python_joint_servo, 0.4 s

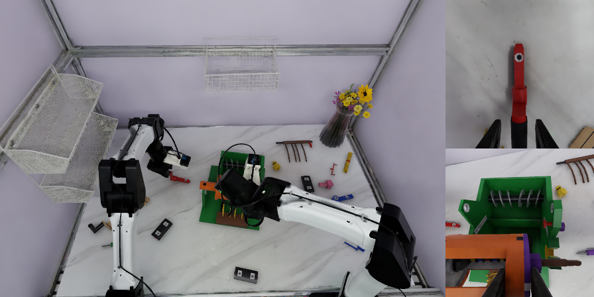R joints 57 96 79 -46 37 57, 299 -27 182, 69 -3 -72, -12 -99 -8, 24. L joints -2 136 121 -76 10 101, 459 255 56, -2 -18 -98, -97 23 -2, 37. Camera -116 60 878, 64 -2 -77, -2 -100 0
right.servo_j([0.998, 1.671, 1.383, -0.807, 0.646, 0.997])
right.gripper.move(0.024)
left.servo_j([-0.034, 2.382, 2.118, -1.318, 0.178, 1.765])
left.gripper.move(0.037)

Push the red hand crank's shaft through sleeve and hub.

right.servo_j([0.993, 1.712, 1.328, -0.751, 0.744, 1.001])
right.gripper.move(0.000)
left.gripper.move(0.038)
